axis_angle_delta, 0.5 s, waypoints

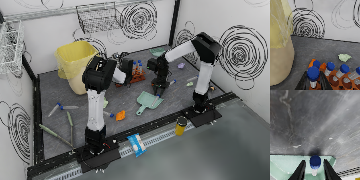R 196 -142 27, -18 19 -97, -79 -62 2, 30. L 423 62 142, 96 11 -26, 12 -99 3, 20. Camera -439 297 792, 66 -29 -69, -40 -92 0

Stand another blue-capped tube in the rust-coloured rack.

right position: 0.4 0.3 -0.7; rotation: 0.24 -0.62 -0.74 1.7; gripper: 3.0
left position: 0.4 -0.4 -4.1; rotation: 0.68 0.72 0.14 2.6; gripper: 0.6
